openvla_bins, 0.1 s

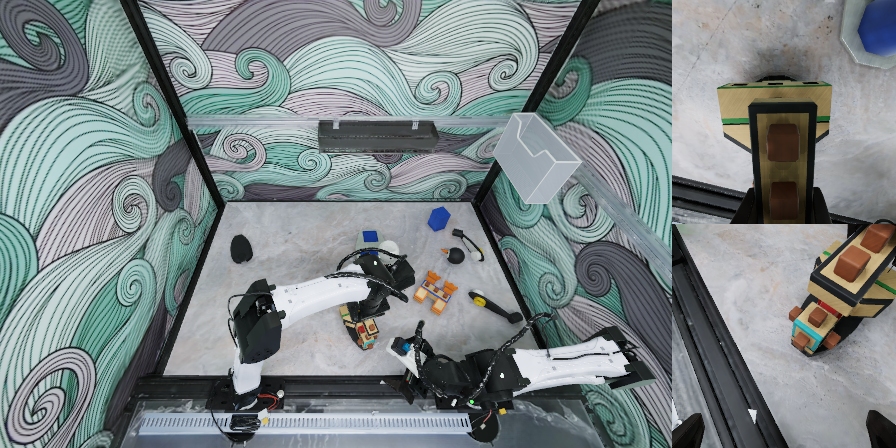R 153 357 705, -65 15 75, 50 -65 56, 98. L 81 246 760, -4 56 83, 95 -25 21, 31. Camera 869, 0 -66 -75

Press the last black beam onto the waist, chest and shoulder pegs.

128 128 128 128 128 128 255 128 129 130 128 128 128 0
